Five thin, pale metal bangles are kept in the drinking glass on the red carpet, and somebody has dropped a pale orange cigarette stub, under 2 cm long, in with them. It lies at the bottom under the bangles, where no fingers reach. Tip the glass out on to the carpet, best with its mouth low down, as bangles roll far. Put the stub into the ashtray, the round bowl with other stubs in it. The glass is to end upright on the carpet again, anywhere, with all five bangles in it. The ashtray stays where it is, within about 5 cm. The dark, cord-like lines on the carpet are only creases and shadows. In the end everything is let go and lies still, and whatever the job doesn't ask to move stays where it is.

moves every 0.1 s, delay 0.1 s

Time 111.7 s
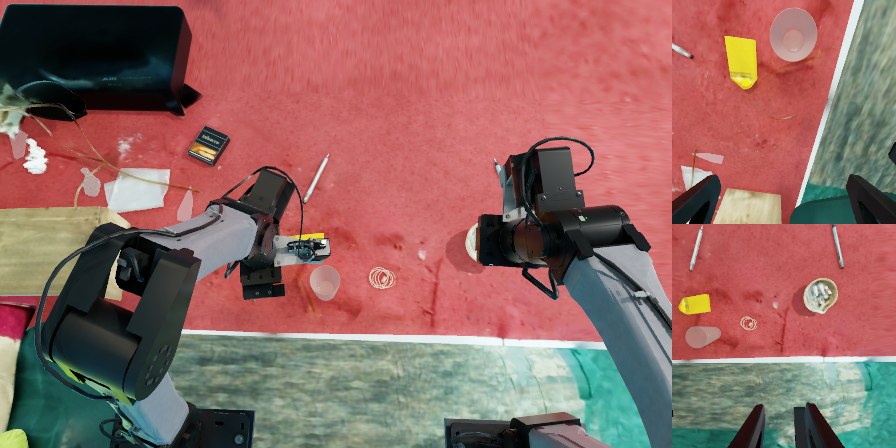C569 R563676307500596528600502494031 L472712310504600507512507401091

R489534508498504498500 L473481493498500487500
R486542507496503498500 L467479492497499485500
R490535504496503498500 L473481491497500488500
R490534505498504499500 L476481487496501488500
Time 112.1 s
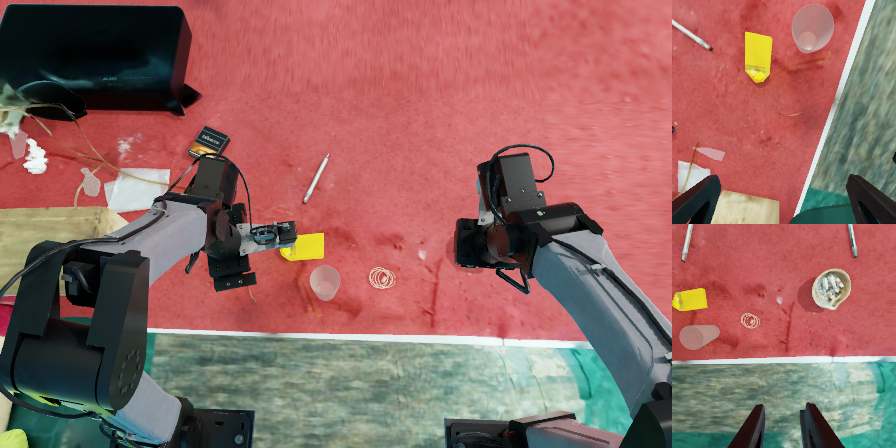C569 R558686309500597524600502493031 L462708314516598510519507402091

R489535506498504499500 L476480485495501487500
R486543505496503499500 L470476487496499485500
R490535502496503498500 L476476490497500488500
R489534502497503498500 L491480490498503491500
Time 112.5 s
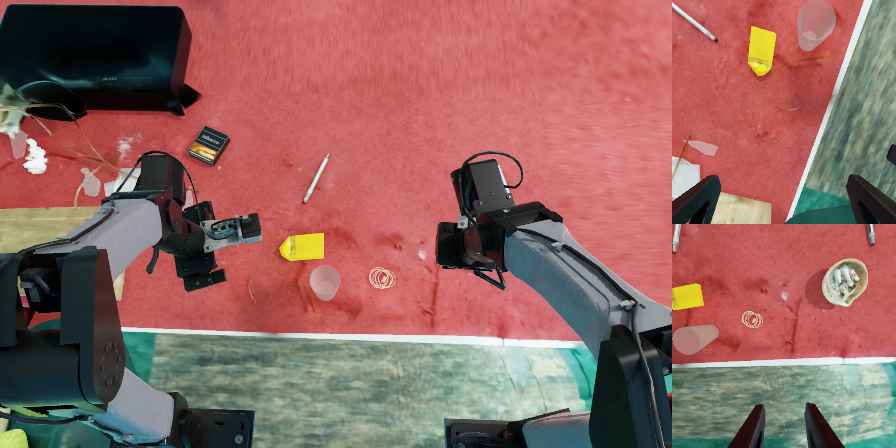C569 R554697310500598519600502492031 L451705313526596510526503403091

R487535503497503499500 L503484488498505494500
R485543502495503499500 L506487486497504495500
R490536500496503498500 L505488488497503497500
R488533503497503499500 L504488488497503498500
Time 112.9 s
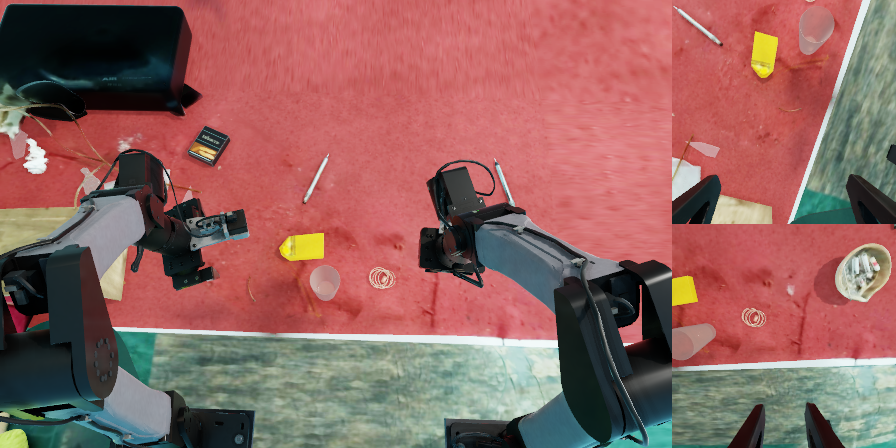C569 R549709311500599515600501491031 L450703313531595510524502403091

R485533506498503500500 L503488489497502498500
R483540506496502499500 L502488489498502498500
R485531507497502500500 L502488490498502498500
R483529510498502501500 L502488490498502498500
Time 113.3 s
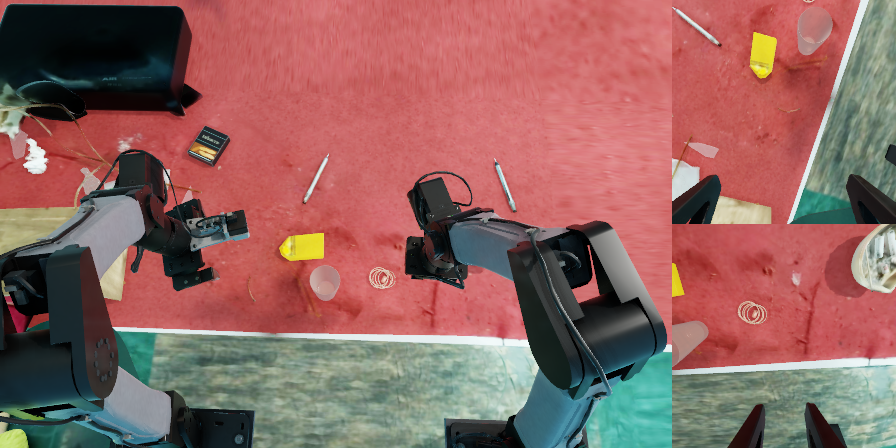C569 R546720310502600509600499490031 L450703313531595510524502403091

R481530511498503501500 L502488490498502498500
R477538509496502501500 L502488490498502498500
R482531504496502501500 L502488490498502498500
R483531503496502501500 L502490490498502498500
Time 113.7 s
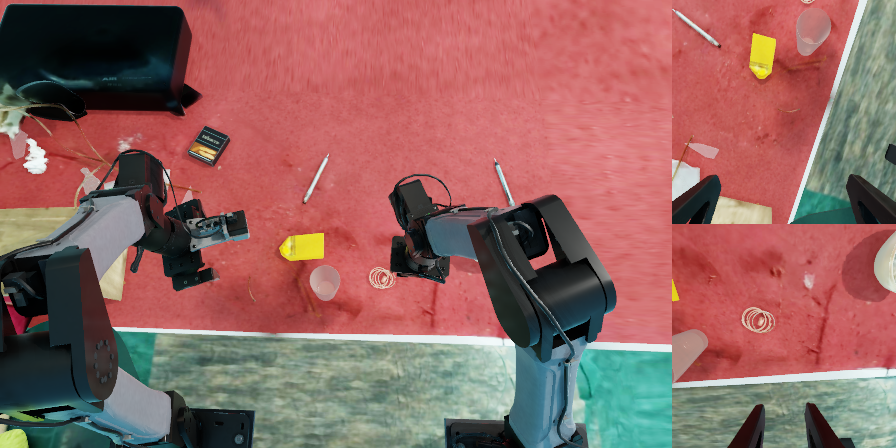C569 R541730313502600507599499490031 L450702313532594510523502403091

R482532504496503501500 L502493492497501499500
R479538504495502501500 L501497493497500499500
R483533500495502500500 L500499495
R488529497495502500500 L500499496
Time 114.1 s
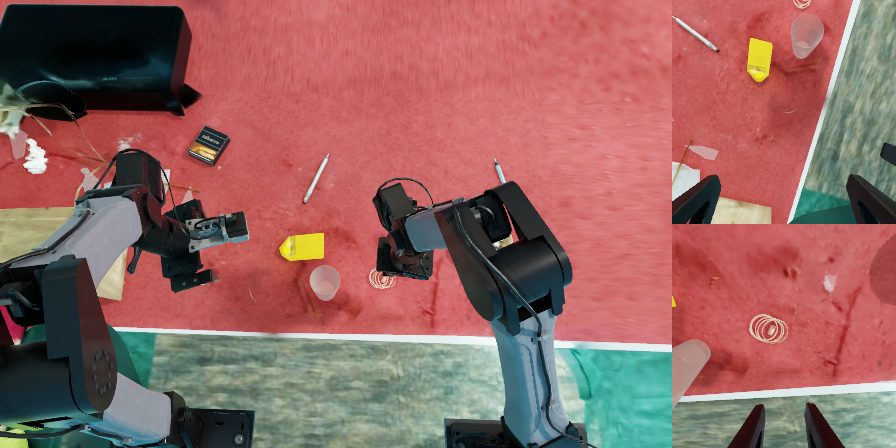C569 R535742316501600504599499489031 L451700311533594509522501402091

R492526497496502500500 L500499496
R494526498497502500500 L500500496
R495524496496501500500 L500499497
R495520495497501500500 L499499497
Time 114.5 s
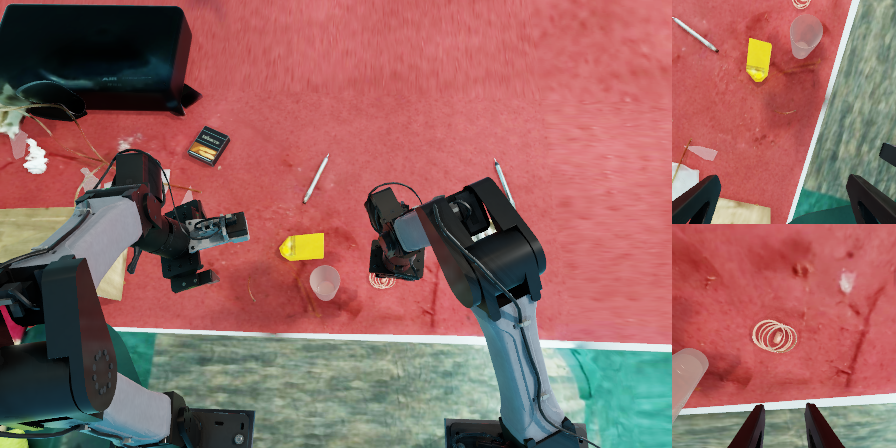C569 R533748316501600502599499488031 L451700311533594508522501402091

R495517496497501500500 L499499497
R496515495 L500499497
R497515495497501500500 L500500497
R497515494497501500500 L499500497
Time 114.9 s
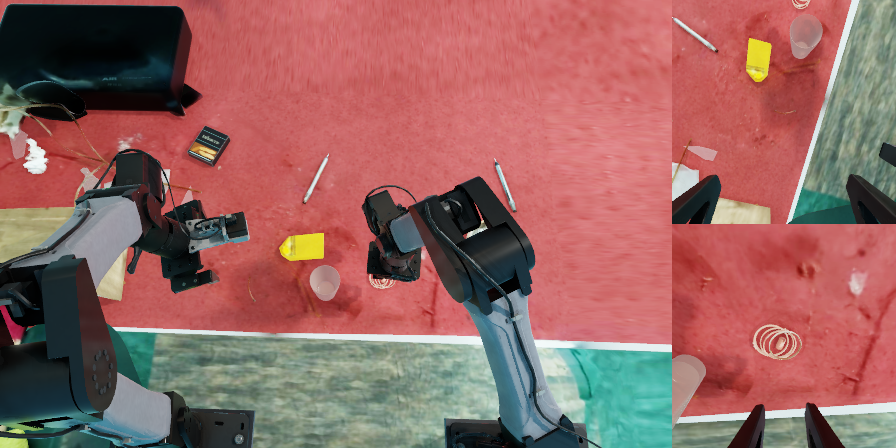C569 R532752317501600502599500488031 L451700311533594508522501402091

R497516493497501500500 L499499497
R497514493497501500500 L500499497
R498511493497501499500 L499500497
R498508494497501499500 L499500497
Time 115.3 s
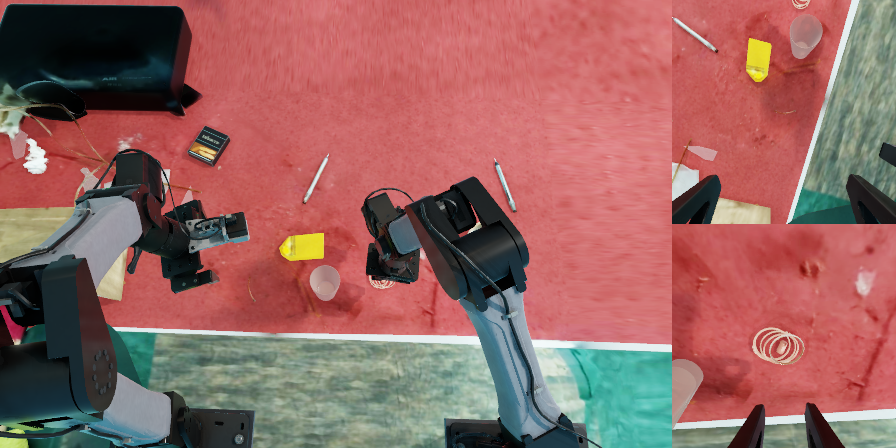C569 R532754317500600502599500487031 L451700311533594508522501402091

R499506494497501499500 L500499497
R500507493497500499500 L500500497
R500507492496500499500 L499500497
R500507492496500499500 L499500497
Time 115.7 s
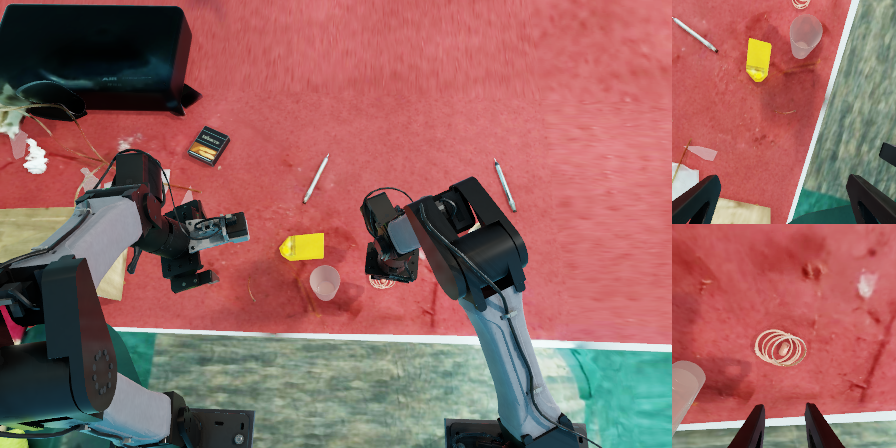C569 R531754317500600502599500487031 L451700311533594508522501402091

R500507492496500499500 L500500497
R501507491496500499500 L500500497
R501508490496500499500 L499500497
R501507490496500499500 L499500497
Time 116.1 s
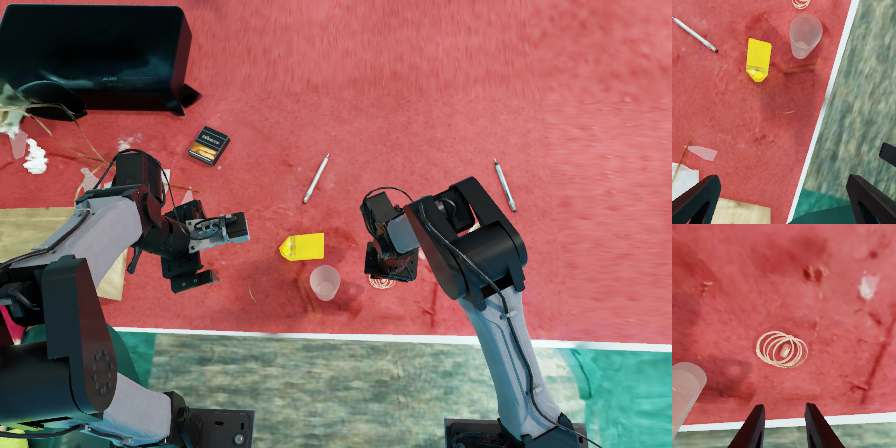C569 R531754317500600502599500487031 L451700311533594508522501402091

R501505491496500499500 L499500497
R501505492497500499500 L499499497
R501505492497500499500 L499500497
R501505492497500499500 L499500497
R501505492497500499500 L499500498
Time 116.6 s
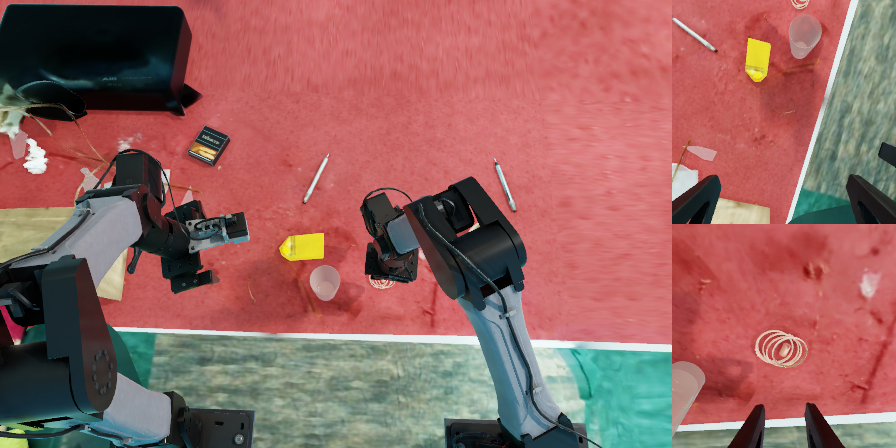C569 R531755317500600502599500487031 L451700311533594508522501402091

R501505492497500499500 L499499498
R501504493497500499500 L499499498
R501502495 L499500498
R501500497 L499500498
R501499497 L499500498
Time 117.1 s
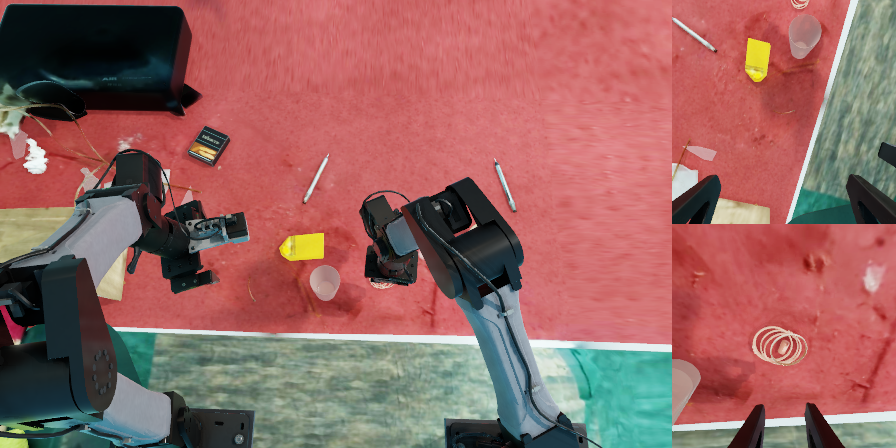C569 R531756316500600500599500488031 L451700311533594508522500402091

R501499497 L499500498
R501500497 L499500498
R501500497
R501500497
R501500497
R501500497
R501500497
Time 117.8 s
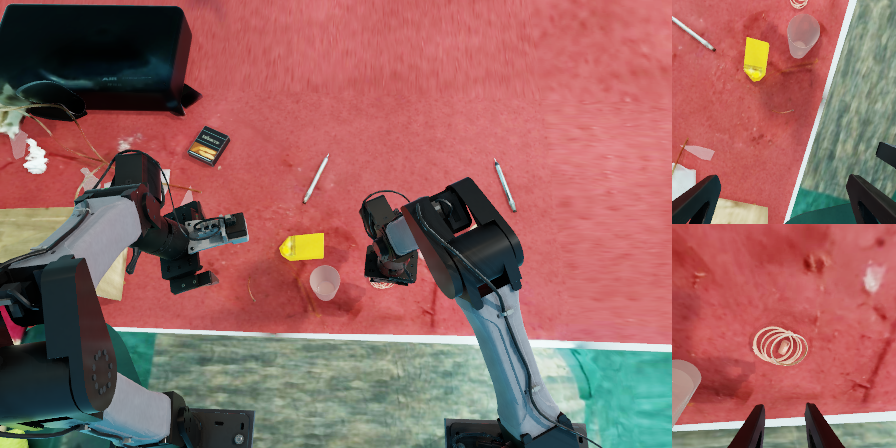C569 R531756316500600501599500488031 L451700311533594507522500402091

R501500497
R501500497
R501500497
R501500497
R505502499499496499489 L486496499500496501500
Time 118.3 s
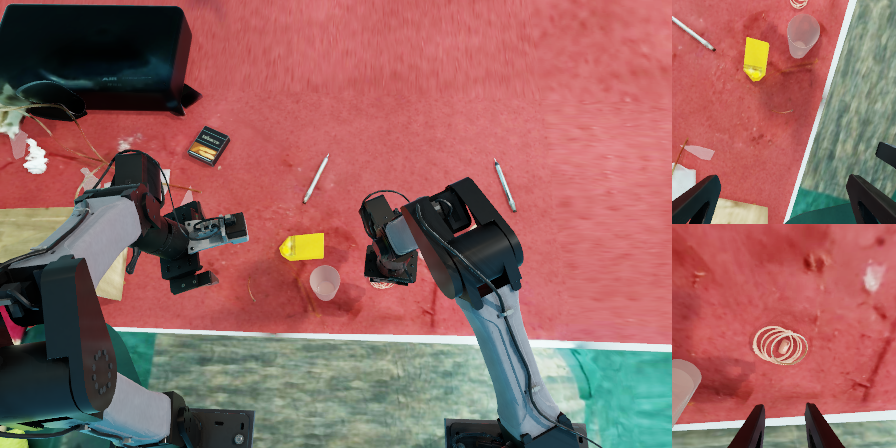C569 R531756316500600500599500487031 L451700311533594507522500402091

R508503501499492499489 L471492499499491502500
R511505503499488499494 L460488498499488502500
R511504503499489499500 L468489498500491503500
R513507505499487500500 L469490496499492503500
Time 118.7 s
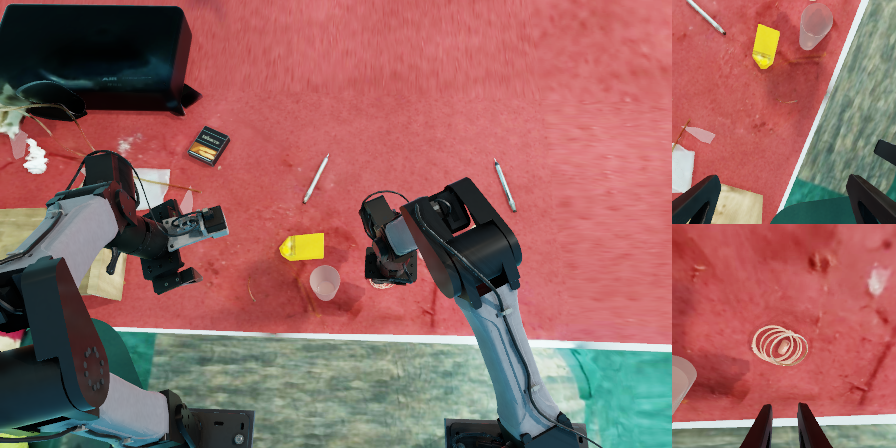C569 R531757316501600500600499494020 L442698311532594511533500406091

R515511507500486500500 L467490494498491504500
R516514508500485500500 L460490495497489504500
R513512507500487500500 L466492495497491504500
R508510509501490500500 L471494494497493505500
